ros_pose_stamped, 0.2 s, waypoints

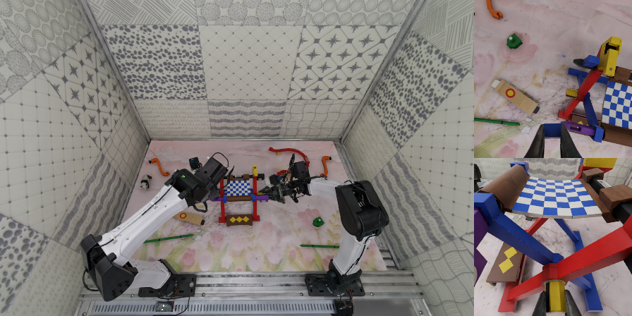R 323 -57 98, -4 94 -34, 100 6 5, 18. L 264 176 227, 51 9 -85, 28 -96 7, 16. Camera -118 57 881, 64 -1 -77, 0 -100 0
right_pose: {position: {x: 0.3233, y: -0.0574, z: 0.0985}, orientation: {x: -0.553, y: -0.605, z: -0.407, w: 0.403}}
right_gripper: {position: 0.0184}
left_pose: {position: {x: 0.2644, y: 0.1759, z: 0.2268}, orientation: {x: -0.951, y: -0.147, z: -0.270, w: 0.004}}
left_gripper: {position: 0.0160}

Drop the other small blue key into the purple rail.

right_pose: {position: {x: 0.3234, y: -0.0574, z: 0.0983}, orientation: {x: -0.554, y: -0.605, z: -0.406, w: 0.402}}
right_gripper: {position: 0.0000}
left_pose: {position: {x: 0.2711, y: 0.1625, z: 0.2359}, orientation: {x: -0.918, y: -0.091, z: -0.386, w: 0.020}}
left_gripper: {position: 0.0000}
